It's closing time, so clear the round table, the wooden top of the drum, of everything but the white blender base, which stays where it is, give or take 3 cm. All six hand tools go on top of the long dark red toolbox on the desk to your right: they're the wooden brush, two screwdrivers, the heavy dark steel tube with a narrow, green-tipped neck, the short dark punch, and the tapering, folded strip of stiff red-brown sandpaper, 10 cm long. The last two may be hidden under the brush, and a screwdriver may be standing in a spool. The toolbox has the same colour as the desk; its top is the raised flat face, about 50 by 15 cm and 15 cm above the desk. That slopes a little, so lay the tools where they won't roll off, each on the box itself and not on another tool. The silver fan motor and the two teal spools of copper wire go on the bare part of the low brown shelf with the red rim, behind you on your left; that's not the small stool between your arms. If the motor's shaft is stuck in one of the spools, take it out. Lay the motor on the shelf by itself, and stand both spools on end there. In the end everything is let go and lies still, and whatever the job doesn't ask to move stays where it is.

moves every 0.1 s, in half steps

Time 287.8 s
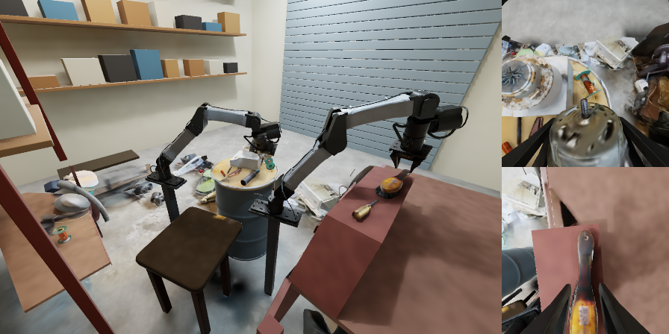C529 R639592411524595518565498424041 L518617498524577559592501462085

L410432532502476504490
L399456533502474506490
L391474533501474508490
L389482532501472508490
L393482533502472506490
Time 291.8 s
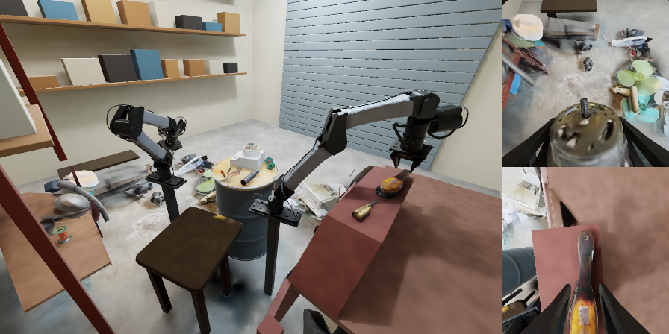C529 R639592411524595518565498424042 L373632528451575545569502573085

L476526502494504496490
L482524503494504494490
L482520503497502492490
L484518503496502494490
L492518505499504492490
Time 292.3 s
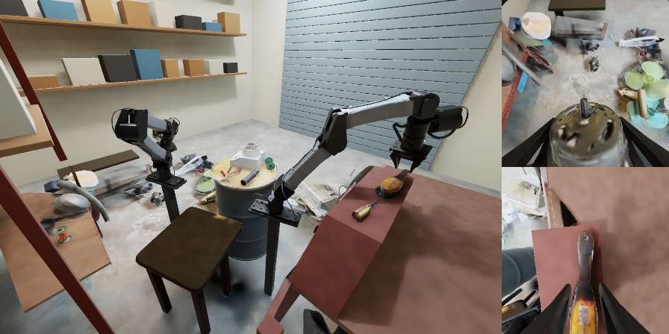C529 R639592411524595518565498424042 L366634525448575541565504575085

L497518510499504492490
L499516510499504492490
L499516512501504492490
L497514512501504492490
L497514512501502492490
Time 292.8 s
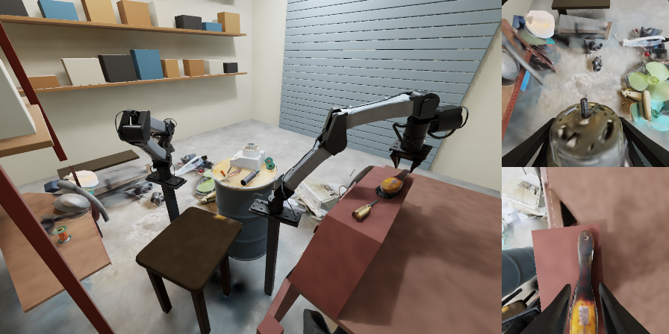C529 R639592411524595518565498424042 L362635524447575539564505577085

L505512516503504490490
L511510519503506490490
L513510519503506490490
L513508519503506490490
L513508519503506490490
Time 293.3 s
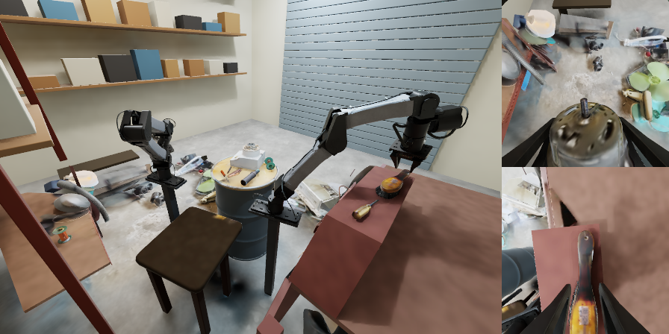C529 R639592411524595518565498424042 L362636523447576539564505577085

L513508519503506490490
L511508517503504492490
L509508513500504494490
L506504506
L502502502
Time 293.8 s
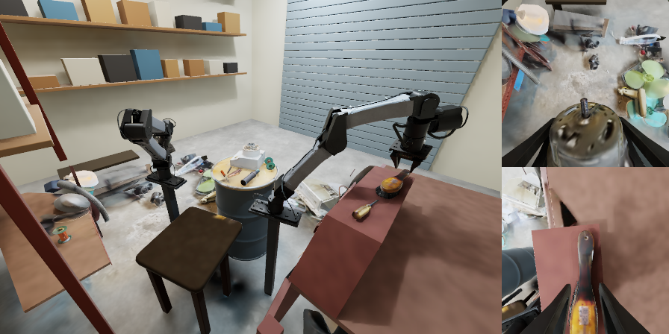C529 R639592411524595518565498424042 L364637526451577541566501575085

hold
R477498516500500500528 L473506484500492502490
R452496531500498500528 L448514468500486502490
R433490545500496498515 L431520455500482502490
R438474552499496488500 L433520449500486502490
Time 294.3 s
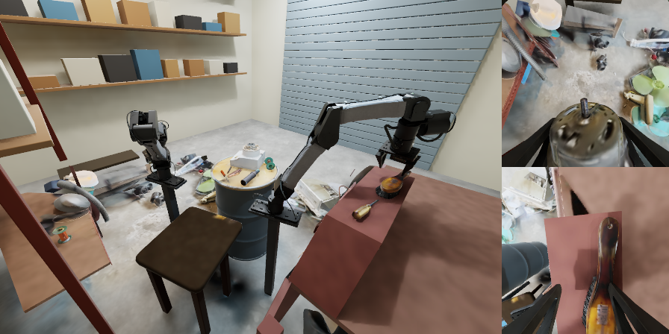C529 R630594415517596520567503426069 L355640519447578533556502583085

R444476552499496484500 L441516456502490502490
R446488548499498488500 L445512462504494502490
R449502545499500490500 L449510460506496502490
R449508545499500492500 L453510459506496502490
R447512544499502492500 L455508459508498503490
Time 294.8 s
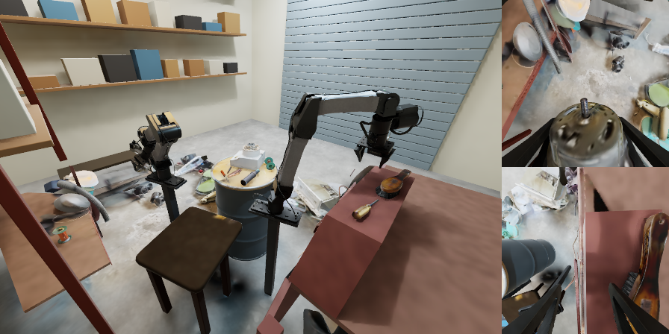C529 R615594426518596522571502430069 L343645504444580522541504591085

R447510542499502490500 L459508457508498505490
R445510542499502490500 L461508455510498505490
R447510540497502490500 L463508455510500507490
R447514540497502490500 L467508456510500507490
R447518538497502490500 L467508458510502507490
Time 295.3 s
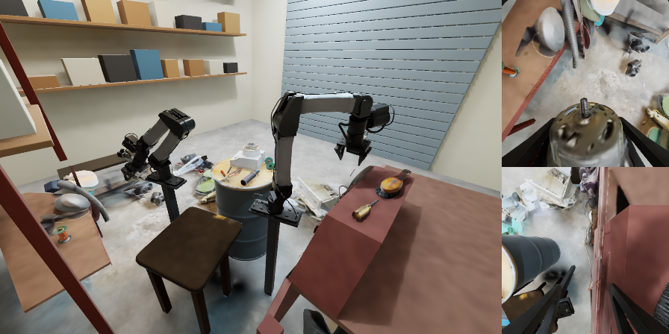C529 R601597437518596523574502433069 L337650487442581512526504597085

R447520536497504492500 L467506458509504509490
R449520537497504492500 L463504457509504511490
R449520539499504492500 L459502455509504513490
R449522539499506492500 L455500457511504515490
R449522539499506492500 L451498454511502517490
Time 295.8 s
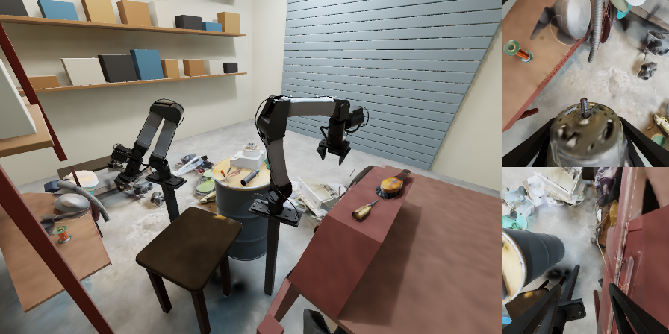C529 R586602446517596524577502436069 L335656471445583505512502599085

R449522539499506490500 L443492452509502519490
R451522537499508490500 L435486449506502523490
R451524537499508492500 L424480443506502524490
R453522539501508492500 L418478438504500528490
R453524539501510492500 L420480434504498526490
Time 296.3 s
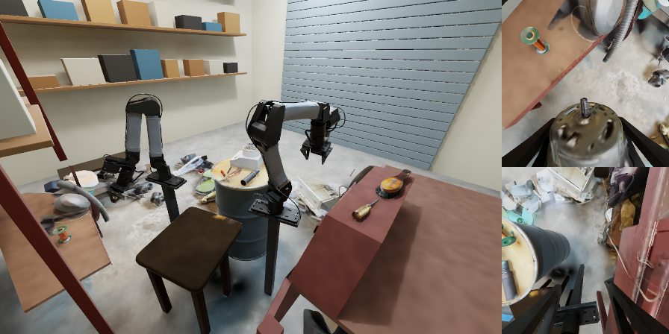C529 R572607456515596525580503440069 L330661456445584499500501600085

R451524539501510490500 L426484435504498524490
R453524539501510490500 L432488435504496522490
R455522541501512490500 L434492435507496521490
R457522541503512490500 L438494436507496519490
R455522541503512490500 L438496434507494519490
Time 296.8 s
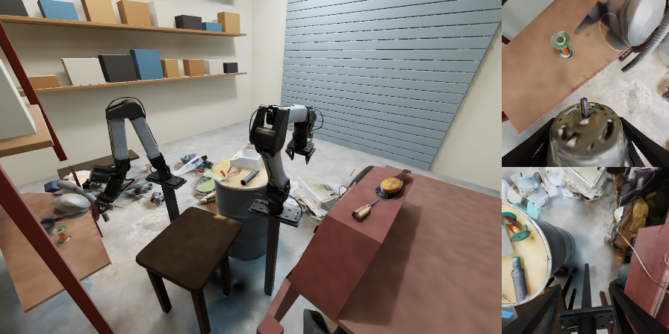C529 R557612465513596524583502444069 L323664440444582491488503599085

R455524539505512488500 L440496434507494519490
R451522535505514488500 L440500434507494517490
R452524533505514488500 L443500432507492517490
R450522531507514490500 L443502432507492517490
R450524529507514490500 L445502430507490515490
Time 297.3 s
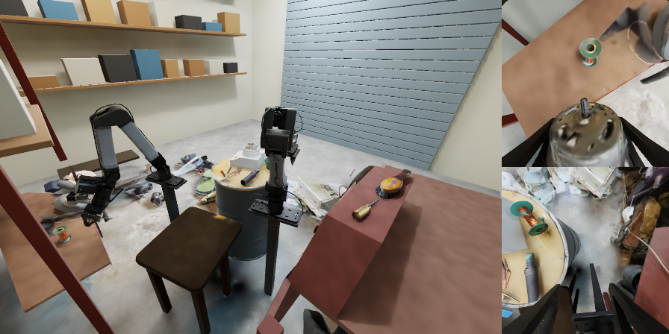C529 R542617471513596525585502447069 L317668423443581484478504597085

R446528524505514490500 L447504428507486515490
R444530522505512490500 L449504426507484513490
R444532520505512490500 L453508427507482513490
R445530518505514490500 L455510423507482511490
R444530520507514490500 L459512423507482509490
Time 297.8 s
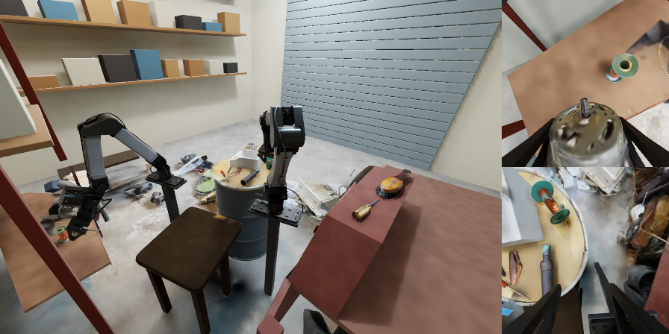C529 R526621474513596525586501450069 L309672407443579477467504594085

R442530520507514490500 L459512421509480509490
R442530520507512490500 L461512423510480507490
R446530520509512491500 L463514431510480507490
R469520520509512491500 L473510454510486507490
R476514522511512493500 L476508464512488505490
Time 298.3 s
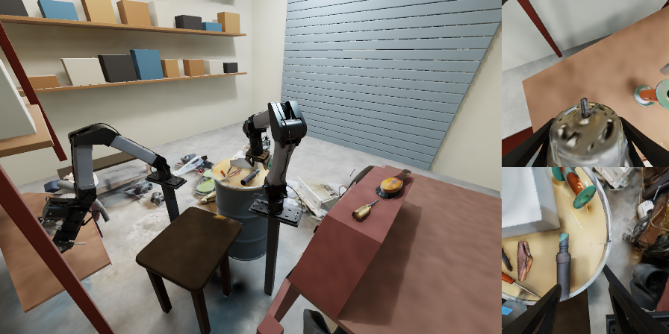C529 R512627475513596524587500451069 L304676392445578469456505590085

R480510523511512493500 L478506470512490505490
R476508522511508493500 L474504466510490507490
R478504523511508493500 L476500470508492507490
R484500525513508493500 L478500474508492507490
R488496527513508493500 L479498481508494507490
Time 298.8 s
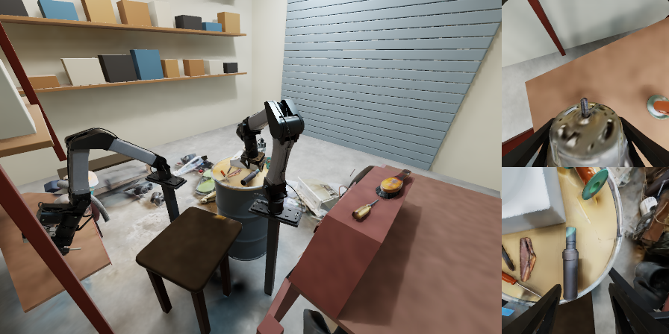C529 R506630475513596523586500449069 L303678385448579467451504587085

R490496525513506493500 L479498483508494507490
R492496526513506493500 L481496483507494509490
R490496525513506493500 L479496481505496508490
R490496525511506493500 L479494481505496508490
R496494524511504493500 L481492487505496508490
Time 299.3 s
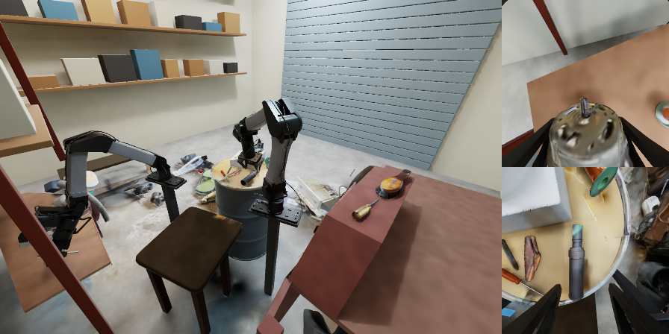C529 R503631476513596523586500449069 L302680382449579466448503585085

R502492522511504493500 L482490493505498508490
R507492521511504491500 L482488497505500508490
R507492519511504491500 L482488497505500508490
R507492521511504493500 L482488497505500508490
R507492519511506493500 L482488497505500508490
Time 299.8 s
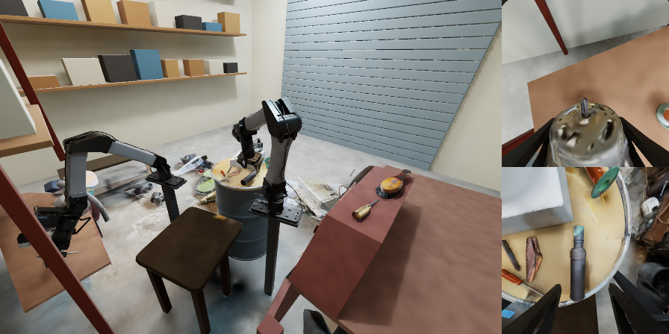C529 R503630477514596525586500449069 L302680382449579465447503585085

R505494516509504493500 L482488497505500508490
R503496512506504494500 L486492501506502506490
R504498506 L490498505506502504490
R504498502 L495502510
R502500500 L497502508
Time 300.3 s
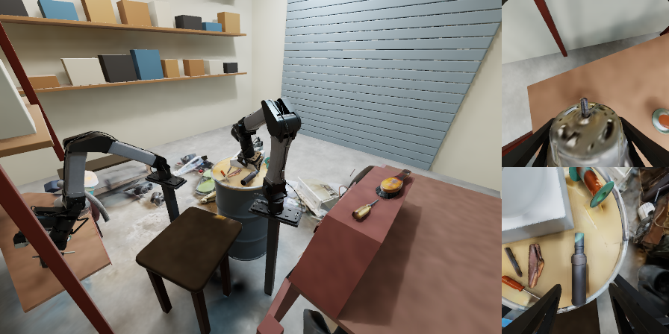C529 R504630479518594528585499447069 L300678381447578467446500584085

L498502506
hold
hold
hold
R486526501 L500520500
R470552502500504502500 L500540500
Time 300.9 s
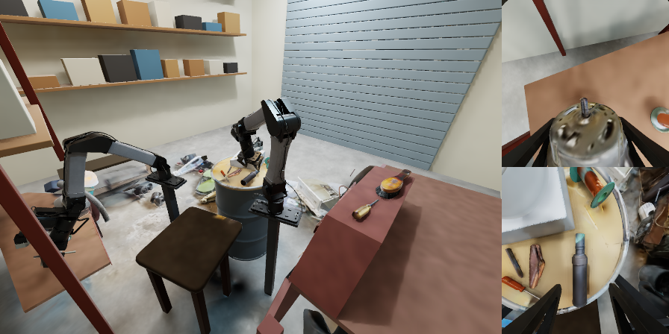C529 R503630479518594528585500447069 L300679382447578468447499585085

R472578500 L498546500
R486594495 L496538496
R500584494 L493510489494500504490
R500568498 L483488483489502507490
R498542502 L489488487492500505490
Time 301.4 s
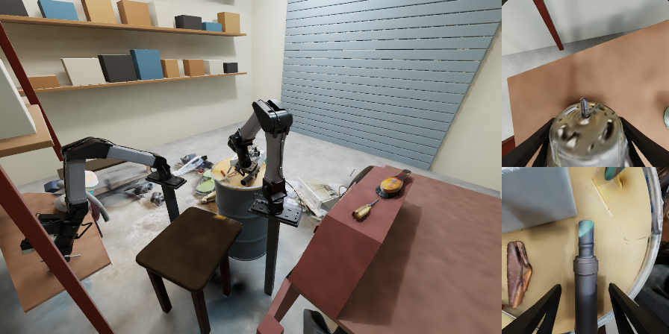C529 R500644480518595527584500446069 L301687383449580470447498585085

R500526498 L491490489492500505490
R504516494 L493492489492500503490
R507514488 L493492491494500504490
R511516483494500496500 L494494494494500504490
R511516483494500496500 L496496496
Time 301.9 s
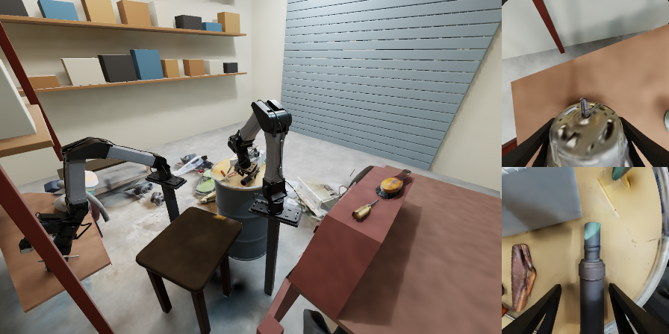C529 R499646481516594529584502446069 L300686382447578468447499585085

R511514485494500496460 L498498498496500500514
R507510488496500496460 L500502500498500500507
R502504494498500498460 L504504502500500498507
R500502496498498500466 L513514511507500492500
R502502496498500500466 L521526521511500489500
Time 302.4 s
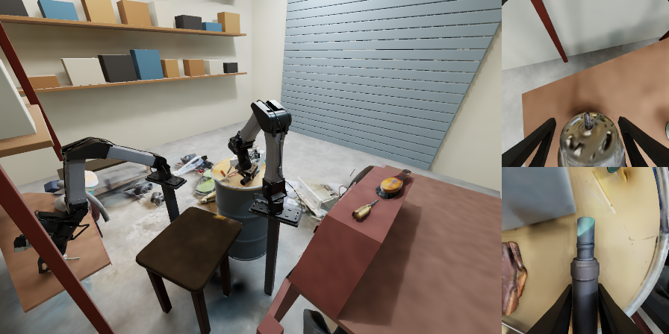C529 R500647480518594528584500445034 L297683378443573463447501585091

R502502496498498500466 L523526522511500489500
R502484496 L521496521511500489500
R500466496 L521466521511500489500
R500430500 L517432517509500491500
R500396500 L511402511504500494500
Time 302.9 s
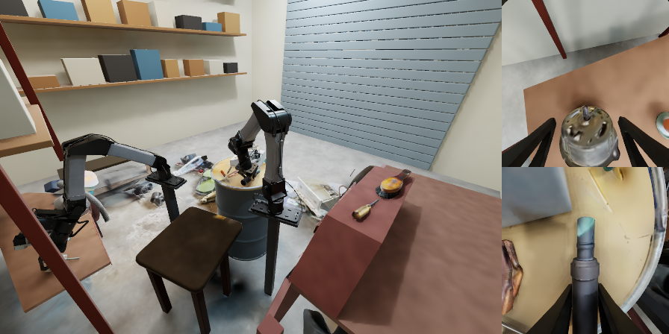C529 R501645478519595525584497446034 L298678379445576465447500585091

R493400508 L511426509
R489418515508500505490 L517470517506500494500
R493450508506500504490 L522512526511500491500
R498464502 L524528530513500489500
R495464508506500504490 L520522523511500491500
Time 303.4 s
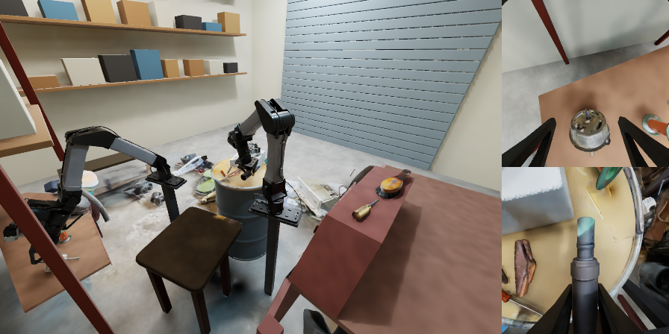C529 R501638478520595524584496446034 L297669378444575464447501585091

R493464512508500505490 L521518521509500493500
R491466513510500507490 L517514517507500492500
R491472515508500505490 L509506511
R493484510506500502490 L500496502
R498496504 L498492496
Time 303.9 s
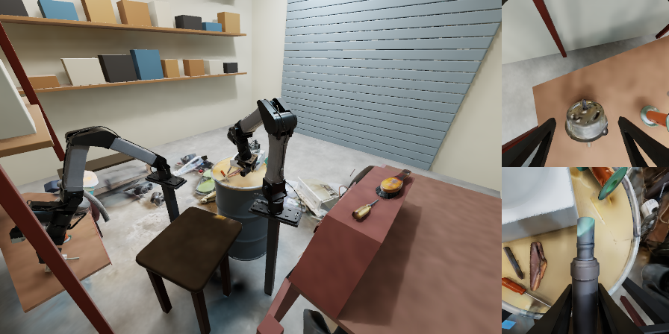C529 R500634480518594528584500446034 L300672382447579468447499585091

L498490494
L498490494
L496490496
L496490496
L498494496
L498498496
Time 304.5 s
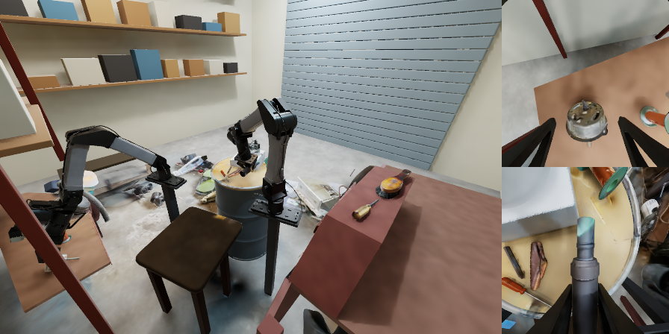C529 R500634480518594528584500446034 L300671381447578467447499585091

hold
hold
R524486498500502500490 L508492525502500498479
R547470493 L518484551504500496479
R565456489498504500490 L527476576506498494489
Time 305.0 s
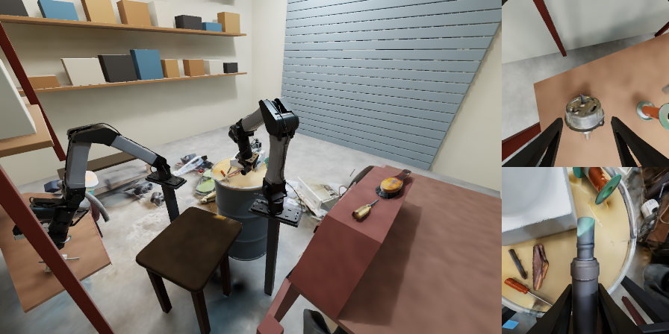C529 R502630480517594530583503444034 L302669385448579468447499585071

R583462482496504500490 L520472586506500494500
R588476474490502497490 L520476588508498495500
R586488470488498497490 L524484586511498493500
R582494468486496499490 L532490586513496491500
R578494469486494501490 L532494588513496491500
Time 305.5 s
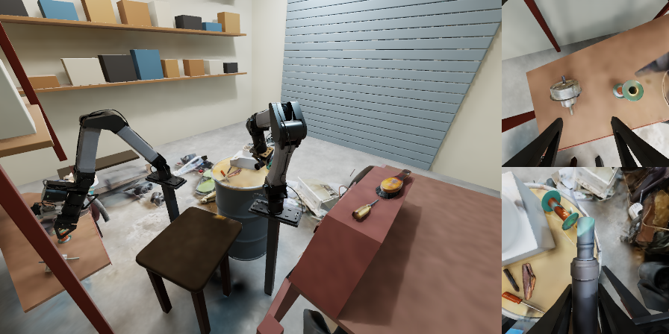C529 R521623478521593529577502436034 L306662402449581472450499587071

R576492473488492503490 L534494591513496489500
R574492475490492503490 L534494593511498489500
R572492475490492503490 L534496591511498489500
R568492477490490505490 L538498591511498487500
R566490475492490505490 L538500591511500487500
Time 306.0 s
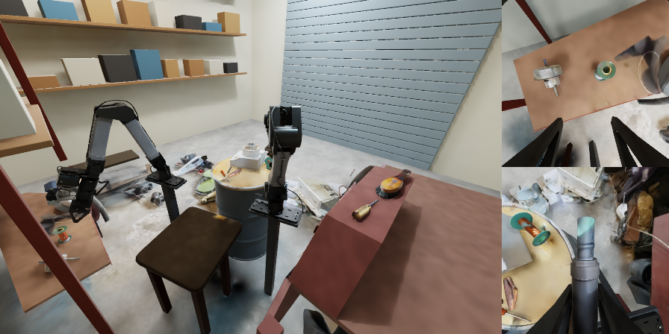C529 R539619473524594524573499431034 L311658419452584477454498589071

R566486477493490508490 L540500591511500487500
R564478480497488508490 L542502591511502485500
R561474482499488508490 L542502591511502485500
R559468484504488506490 L544504591511502483500
R559464484506488506490 L546504591511502483500
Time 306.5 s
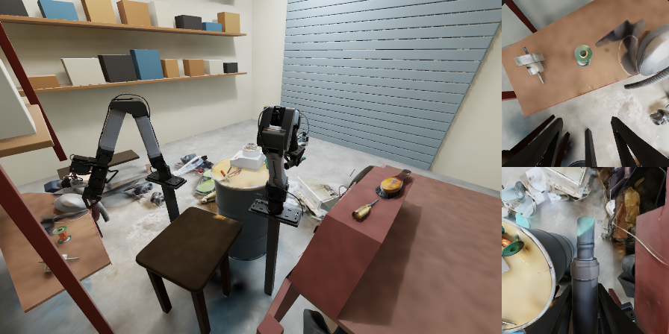C529 R554617465523596518569497428034 L315653437454587483460497592071

R560464480508488507490 L548504592511500483500
R560464478508488507490 L550506590513498481500
R558466476508488505490 L552506590513498481500
R556464478508486505490 L554506588513496481500
R558464478508486505490 L556508588512498479500
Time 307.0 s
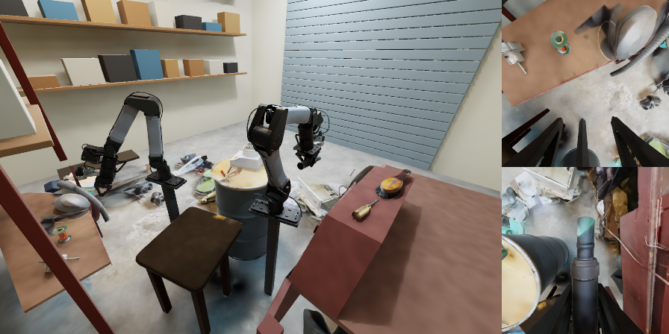C529 R569612456523596516565496424034 L320649455456589490467495594071

R560466480508488505490 L556508586512498479500
R564470480508488507490 L556508584510498479500
R564476480508488507490 L558508582510500479500
R564476480510488507490 L559508580508500478500
R566474481510488505490 L559508576506502478500
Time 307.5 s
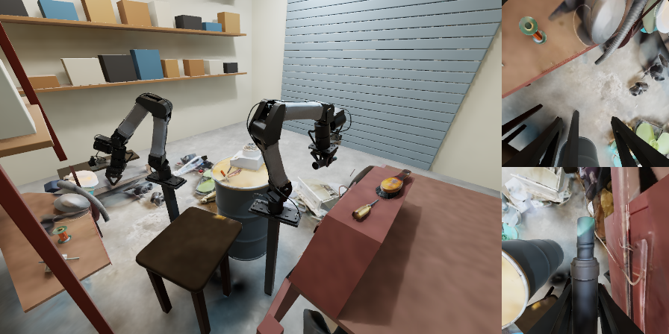C529 R582607446523596513562496421034 L325646474460591498476491597071

R567472483510488505490 L559508576503504480500
R569474483512488505490 L559506572501506482500
R572474481512490505490 L557504570501506484500
R570476479512490505490 L555504568499508484500
R572476479512490503490 L554502566497508484500
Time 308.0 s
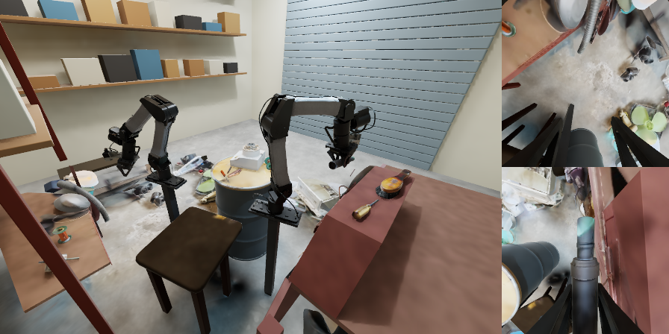C529 R595602437523597511559496419034 L331644490463593506489489599071

R572476479512492503490 L552500564497508486500
R572478479512492503490 L548492563497508490500
R572478479514492503490 L540482565498508494500
R572488477514494503490 L542478563498508496500
R574498475514494505490 L544478561498508498500
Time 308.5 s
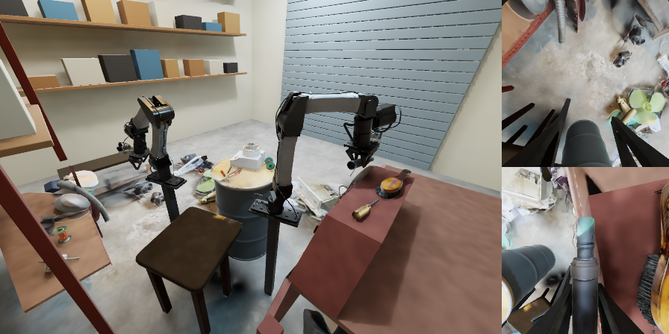C529 R610597427523597509556495417034 L342642508469594513506488599071

R574504473514494505490 L550480558498508498500
R576512473514494503490 L555480552496508498500
R576518473514496501490 L557480550496508498500
R576522475514496501490 L557480546496508498500
R555516490514494501490 L561480540496508500500
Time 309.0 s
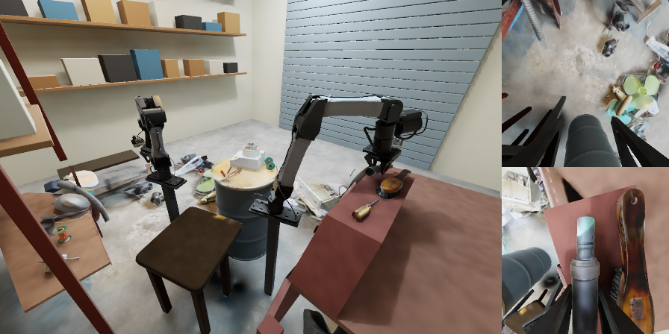C529 R624600418521597508552495415034 L355639521472594520523486596071

R534510504516492499490 L564480537496508502500
R515504515516490499490 L562480530496508502500
R511500519516490499490 L539484517
R511500517516492499490 L529486510496498504500
R513500517516492499490 L528488506496500506500
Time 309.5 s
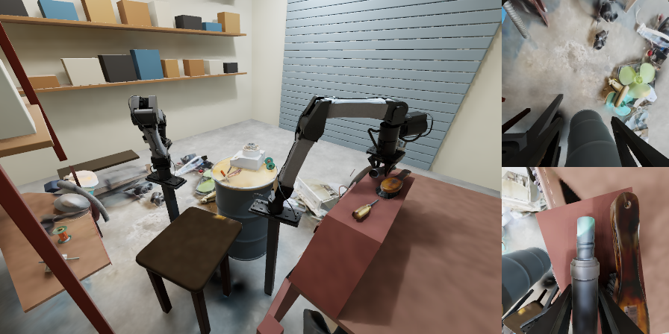C529 R625600417521597509553497415034 L367636528475594523533486593071

R513502517514492499490 L530488506496502506500
R509506515510494499490 L524486506498500506500
R503504512508496501490 L516488503498498506500
R501502508 L512488503498498506500
R502502504 L508490503496498506500
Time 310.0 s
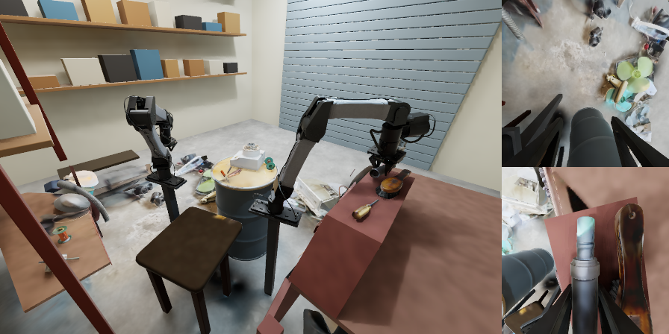C529 R626600419520597515556501417034 L373635529475593526539485591071

L508490503496496506500
L508490503496498506500
R502502498 L508492501496498506500
L502494498496496506500
L496494498496494506500
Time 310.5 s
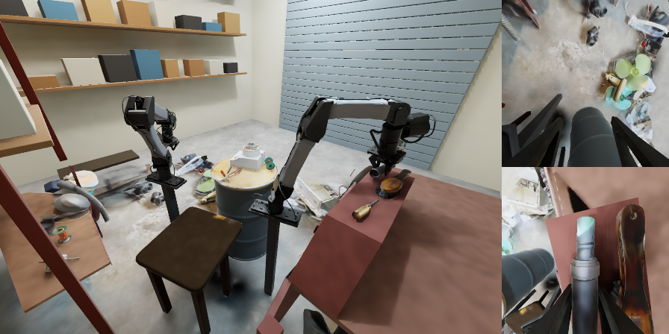C529 R626601420520597516556502417034 L375634530475593527542485589071

L494494498496492506500
L492494497496492506500
L494494498496494506500
L492496497496494506500
L494498498496496504500
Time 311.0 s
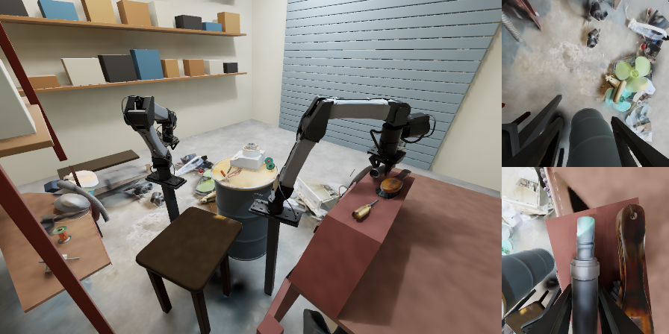C529 R626601420520597516556502417034 L375633531473593527541486590071

L496502496494496502500
L498504496
L498504498
hold
hold
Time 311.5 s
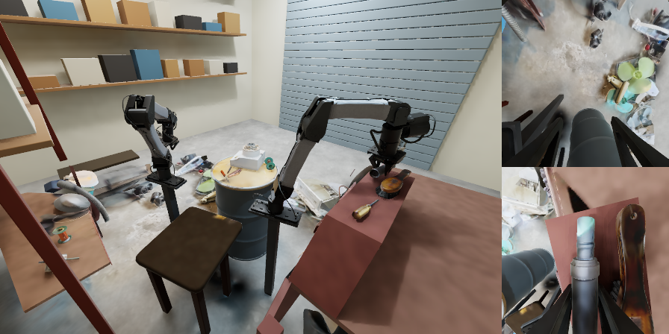C529 R626601420520597516556502417034 L375633530472593524539488591071

L530496504502510502500
L560490508504520504500
L581484512506526506500
L582480508510524505500
L576478499512520505500
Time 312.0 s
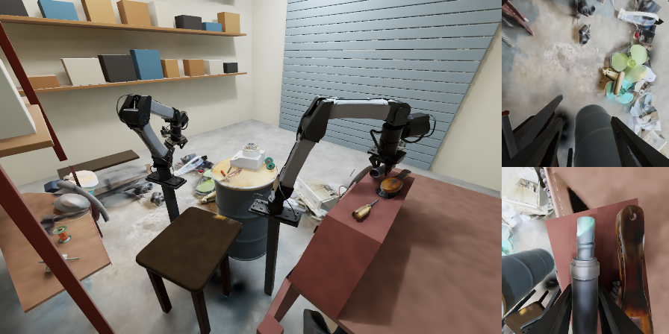C529 R627601420520597516556502417034 L389631532475592531556487582071

L575480493510518505500
L575478489512520505500
L575474487514520505500
L569478483514520505500
L568478479514522505500
